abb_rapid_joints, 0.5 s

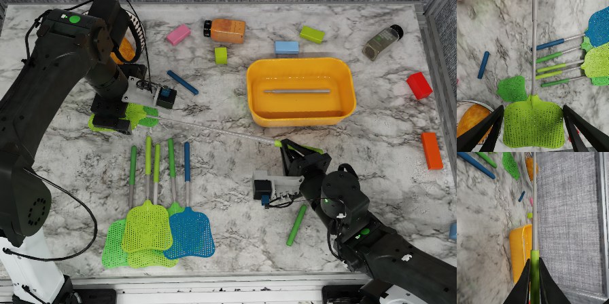R joints 34 66 12 38 8 -74, 290 -134 135, 86 42 -29, 35 -8 93, 12. L joints -15 115 105 -79 10 87, 368 170 145, -2 -17 -98, -98 22 -2, 88. Camera 6 -4 850, 36 -2 -93, -2 -100 2
T_ROB_R: MoveAbsJ [34.0,65.7,11.7,37.8,8.1,-74.3], vmax, fine, tool0;
T_ROB_R: g_MoveTo 12.0;
T_ROB_L: MoveAbsJ [-15.4,115.1,105.4,-78.7,10.1,86.7], vmax, fine, tool0;
T_ROB_L: g_MoveTo 87.8;

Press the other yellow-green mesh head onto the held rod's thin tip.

T_ROB_R: MoveAbsJ [45.7,81.1,22.9,42.5,16.1,-72.5], vmax, fine, tool0;
T_ROB_R: g_MoveTo 0.0;
T_ROB_L: MoveAbsJ [-28.2,116.4,107.2,-77.2,16.4,74.3], vmax, fine, tool0;
T_ROB_L: g_MoveTo 47.4;
